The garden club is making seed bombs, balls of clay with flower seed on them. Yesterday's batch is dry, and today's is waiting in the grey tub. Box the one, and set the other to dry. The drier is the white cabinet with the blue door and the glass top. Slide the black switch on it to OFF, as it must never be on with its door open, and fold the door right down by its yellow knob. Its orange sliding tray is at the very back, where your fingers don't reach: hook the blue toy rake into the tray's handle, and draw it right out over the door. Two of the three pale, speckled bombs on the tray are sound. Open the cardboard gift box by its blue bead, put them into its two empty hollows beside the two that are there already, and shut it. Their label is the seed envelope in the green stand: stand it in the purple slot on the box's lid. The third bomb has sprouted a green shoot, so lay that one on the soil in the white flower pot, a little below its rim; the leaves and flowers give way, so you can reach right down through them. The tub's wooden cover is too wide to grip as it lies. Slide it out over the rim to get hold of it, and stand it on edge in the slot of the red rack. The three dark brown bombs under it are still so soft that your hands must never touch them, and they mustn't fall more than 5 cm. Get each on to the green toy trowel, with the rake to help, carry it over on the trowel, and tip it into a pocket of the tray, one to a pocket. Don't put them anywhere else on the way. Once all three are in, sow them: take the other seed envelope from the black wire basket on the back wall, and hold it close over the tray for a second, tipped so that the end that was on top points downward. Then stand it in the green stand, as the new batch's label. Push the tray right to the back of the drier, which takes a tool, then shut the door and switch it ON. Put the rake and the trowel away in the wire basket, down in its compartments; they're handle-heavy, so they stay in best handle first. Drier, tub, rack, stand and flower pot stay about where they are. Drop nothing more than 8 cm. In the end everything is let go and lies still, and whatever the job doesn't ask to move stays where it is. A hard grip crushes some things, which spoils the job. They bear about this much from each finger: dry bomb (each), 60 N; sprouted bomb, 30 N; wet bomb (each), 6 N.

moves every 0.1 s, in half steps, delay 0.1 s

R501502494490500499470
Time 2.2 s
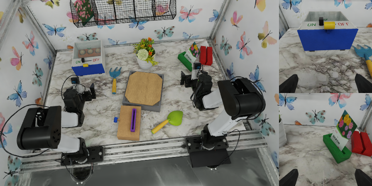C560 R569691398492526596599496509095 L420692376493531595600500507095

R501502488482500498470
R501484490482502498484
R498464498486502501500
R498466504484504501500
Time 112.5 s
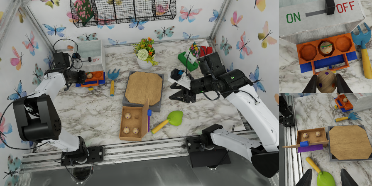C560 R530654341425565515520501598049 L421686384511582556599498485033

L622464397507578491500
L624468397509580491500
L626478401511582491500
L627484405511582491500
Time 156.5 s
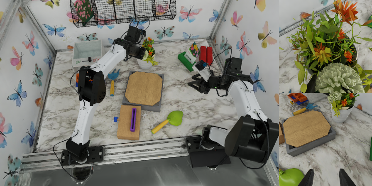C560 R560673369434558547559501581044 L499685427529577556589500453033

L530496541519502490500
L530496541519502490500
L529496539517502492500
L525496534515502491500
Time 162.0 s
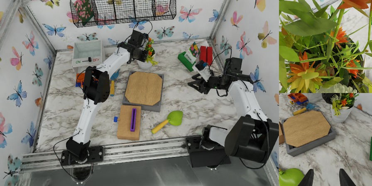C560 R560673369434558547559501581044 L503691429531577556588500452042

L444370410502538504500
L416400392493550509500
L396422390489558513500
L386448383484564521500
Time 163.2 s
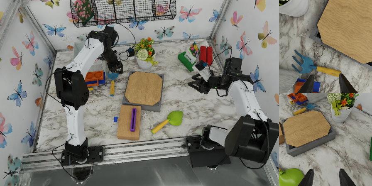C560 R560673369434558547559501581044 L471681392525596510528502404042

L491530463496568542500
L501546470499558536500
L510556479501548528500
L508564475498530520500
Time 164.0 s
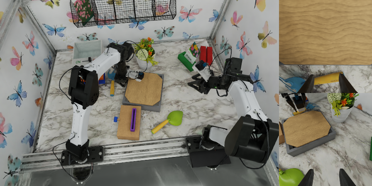C560 R560673369434558547559501581044 L475700384502600497485497401042

L494484497
L492484495
L493484493
L493484493
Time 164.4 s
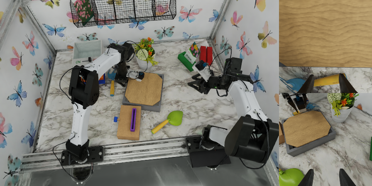C560 R560673369434558547559501581044 L475701385502600498485499401042

L493484493
L493484491
L493484493
L493486493
L493484491
L493484491
L493484491
L493486493
L493486491
L493484493
L493484493
L493484493
L493484493
L493484493
L494482495
L494482495
L494482495
L494482495
L500490496502500498518
L504496498502502498518
L508498499504502498510
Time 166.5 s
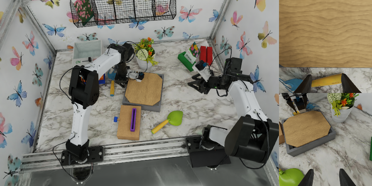C560 R560673369434558547559501581044 L475702384502600497485498401055

L512500503506502497500
L512504503
L510500503
L510498503504502498500
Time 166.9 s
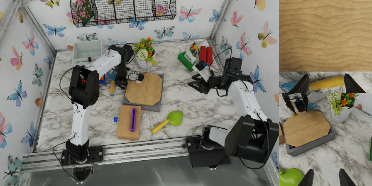C560 R560673369434558547559501581044 L475704384502600497485497401059

L508500501
L508498501
L506496501
L506494503
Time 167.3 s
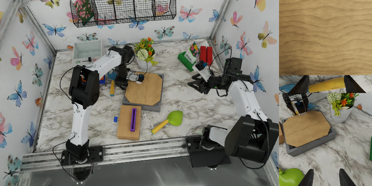C560 R560673369434558547559501581044 L475705383502600497485497401059

L506492503
L506492501
L506492501
L506492501
L506492501
L506492501
L506492501
L506492503
L506492503
L506492503
L506492503
L506492503
L506492503
L506492503
L506492501
L506492501
L506492501
L504494500
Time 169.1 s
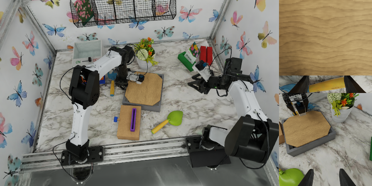C560 R560673369434558547559501581044 L475705383501600498484498401059

L504494500
L504494500
L504494500
L504494500
L510496501
L514496499500498498500
L520498498
L526498496
L532498497
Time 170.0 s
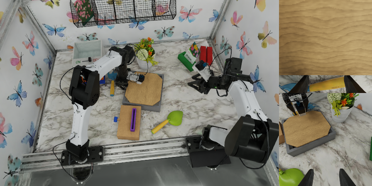C560 R560673369434558547559501581044 L475705383500600499484499401059

L539498496498496496500
L547498496497496494500
L547506494495496493500
L537512495494494495500
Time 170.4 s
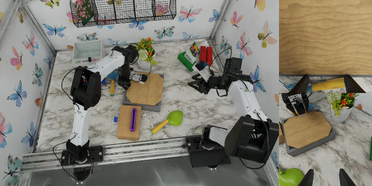C560 R560673369434558547559501581044 L480702383501600501483502401059

L527524492490494499500
L525528492490494501500
L527528492490494501500
L525526490490494503500
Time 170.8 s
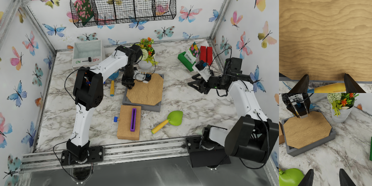C560 R560673369434558547559501581044 L485701383503600502483503401059

L521524492490494503500
L517524494490494503500
L513526493492496503500
L514526495492496503500
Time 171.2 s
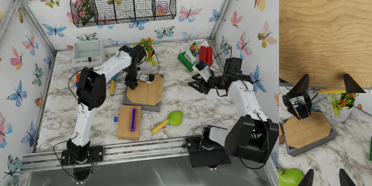C560 R560673369434558547559501581044 L489701383503600502483503401059

L516526496492498501500
L512526497492496501500
L506526497492496503500
L502526498492496503500
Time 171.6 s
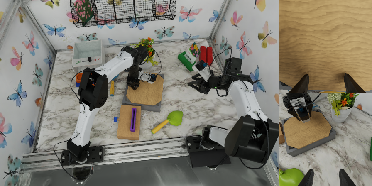C560 R560673369434558547559501581044 L491701382503600502482503402059

L500526498492496503500
L498526496492496503500
L498526496492496503500
L498526496492496503500
L498526496492496503500
L498526496492496503500
L498526496492496503500
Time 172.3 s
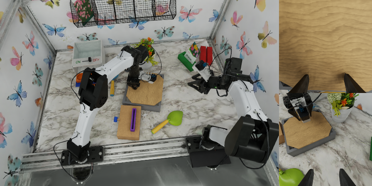C560 R560673369434558547559501581044 L491701382503600502483503402059

L498522496492496501500
L500518498494498501500
L500518496
L500518496
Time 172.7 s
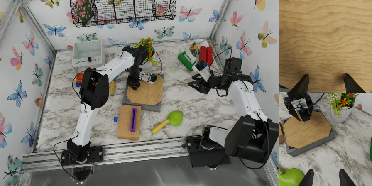C560 R560673369434558547559501581044 L491702382502600501483501401059

L500518498
L500518498
L500518498
L500518498
L500518498
L497504494
L495490489494500501500
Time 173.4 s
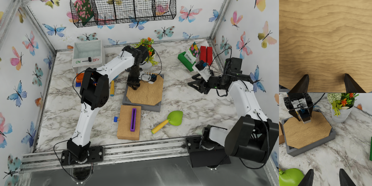C560 R560673369434558547559501581044 L491702382502600500483501401059

L488482495
L480474500498502500500
L463474507
L447476513504504498500
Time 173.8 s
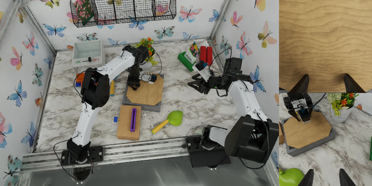C560 R560673369434558547559501581044 L491702382502600498484498401059

L435476512504504498500
L433478510506504501500
L441478509506504501500
L459478506506506501500
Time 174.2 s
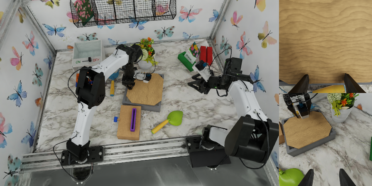C560 R560673369434558547559501581044 L484702383503600497484497401059

L463478505506504503500
L464478503506502503500
L462478502506500503500
L458478502506500505500
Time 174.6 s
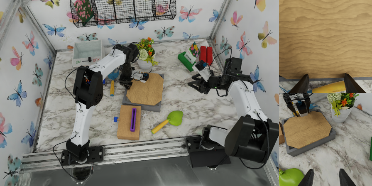C560 R560673369434558547559501581044 L481702383504600497483497401059

L460478502506500505500
L460478500506500505500
L464476501506500505500
L473468506508502503500
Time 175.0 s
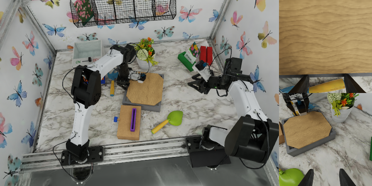C560 R560673369434558547559501581044 L477704383503600495485495401059

L480468504508504501500
L484468502508504501500
L486468503508504501500
L486468503508504501500
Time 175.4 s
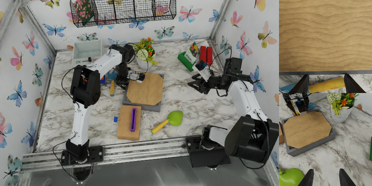C560 R560673369434558547559501581044 L476704383503600495486495401059

L486468503508504501500
L486468503508504501500
L486468503508504501500
L486468503508504501500
L488468501508502501500
L492474501506502501500
L496486500
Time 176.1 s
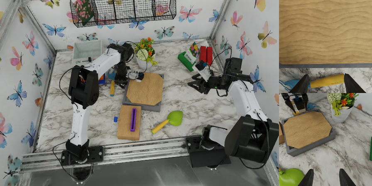C560 R560673369434558547559501581044 L475700384503600497484498401059

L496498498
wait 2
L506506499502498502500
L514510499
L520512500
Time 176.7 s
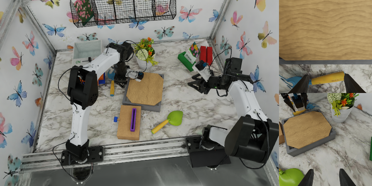C560 R560673369434558547559501581044 L474700384503600498484499401059

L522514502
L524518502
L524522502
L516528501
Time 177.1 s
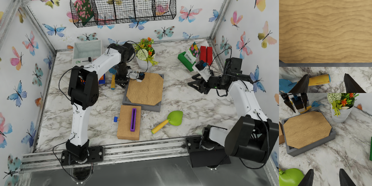C560 R560673369434558547559501581044 L476700384502600499483499401059

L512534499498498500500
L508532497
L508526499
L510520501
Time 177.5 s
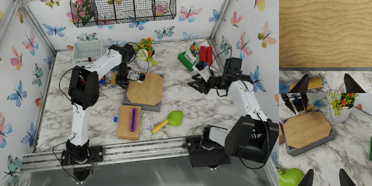C560 R560673369434558547559501581044 L476702383502600499484499401059

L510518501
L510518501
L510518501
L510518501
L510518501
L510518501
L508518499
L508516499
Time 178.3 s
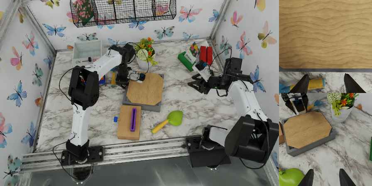C560 R560673369434558547559501581044 L477702383503600500484500401059

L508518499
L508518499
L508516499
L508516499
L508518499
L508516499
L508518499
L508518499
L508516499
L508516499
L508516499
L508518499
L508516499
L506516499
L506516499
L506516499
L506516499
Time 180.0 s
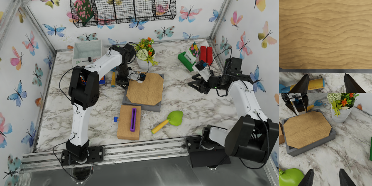C560 R560673369434558547559501581044 L477702383503600500484500401059

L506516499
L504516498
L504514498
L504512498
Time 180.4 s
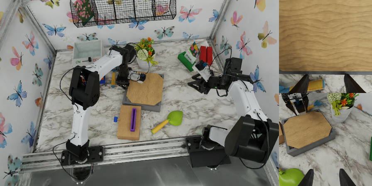C560 R560673369434558547559501581044 L477703383503600499484500401059

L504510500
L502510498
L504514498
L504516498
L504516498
